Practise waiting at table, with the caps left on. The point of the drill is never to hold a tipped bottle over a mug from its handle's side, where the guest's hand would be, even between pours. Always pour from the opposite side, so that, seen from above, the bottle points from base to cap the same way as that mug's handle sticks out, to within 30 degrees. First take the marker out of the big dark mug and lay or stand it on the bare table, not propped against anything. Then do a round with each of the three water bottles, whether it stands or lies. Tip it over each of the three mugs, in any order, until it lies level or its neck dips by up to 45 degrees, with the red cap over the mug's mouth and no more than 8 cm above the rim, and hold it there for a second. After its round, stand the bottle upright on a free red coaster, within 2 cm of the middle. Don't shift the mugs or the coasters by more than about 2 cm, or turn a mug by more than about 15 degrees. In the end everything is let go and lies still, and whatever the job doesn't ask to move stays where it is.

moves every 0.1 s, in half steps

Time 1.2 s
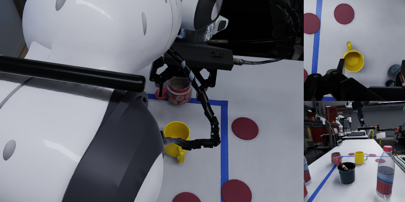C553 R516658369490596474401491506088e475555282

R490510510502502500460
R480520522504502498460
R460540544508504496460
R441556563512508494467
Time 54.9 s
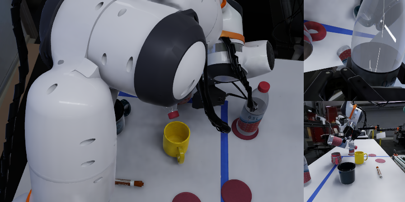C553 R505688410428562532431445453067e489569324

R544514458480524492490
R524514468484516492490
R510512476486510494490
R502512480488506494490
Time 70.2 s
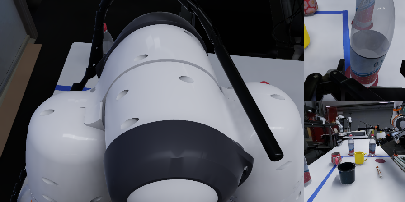C553 R562705331520551584597499478088e502563295

R482486498
R482488498
R482488498
R488488500
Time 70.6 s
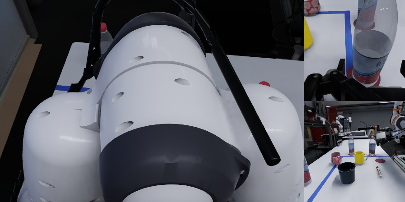C553 R560704331518551584598500479088e501562294

R492490500
R496492500
hold
hold
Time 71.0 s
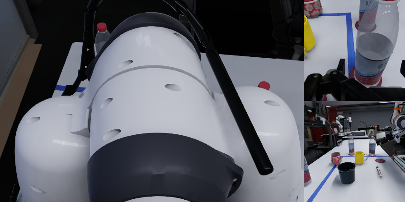C553 R559703331518550585598501479088e499561293

hold
R502504498
R502504498
R502504498
R502504498
R502504498
R502504500
R502504500
R500504500
R486510492500496502500
R470516482498492504500
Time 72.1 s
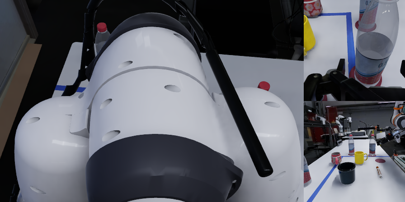C553 R559703330517551584598501480088e499561293

R436526471498482510500
R410532465500476514500
R376532485506462520500
R350532507510452524500
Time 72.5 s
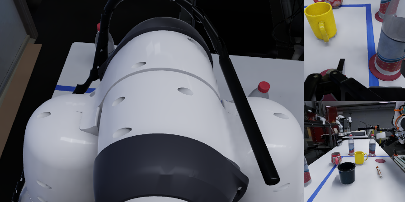C553 R545707326501552585599509494088e502562293

R346516553516444524500
R353502587518440520500
R373484621520444514500
R387472641520446508500
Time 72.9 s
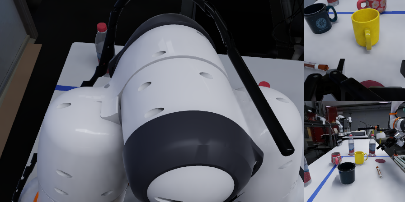C553 R524707338472544586596519521088e505565299

R403460653518454504500
R417450659518460500500
R427444667516470498500
R432438671516476498500
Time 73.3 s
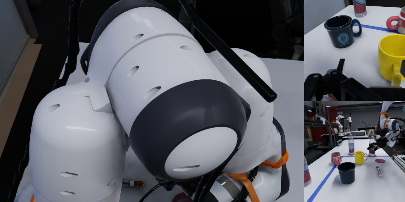C553 R511703356454538580589518542088e501564305

R430444673514480496500
R428454671512482496500
R428468669508484494500
R428478671508484494500
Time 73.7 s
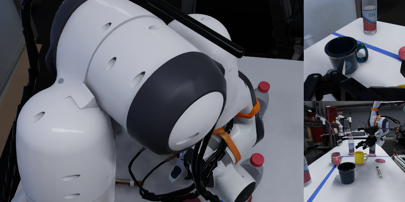C553 R500696381445533577583514554088e494563310

R430488673506484496500
R432498675506482496500
R436512677506482498500
R436526681506482498500
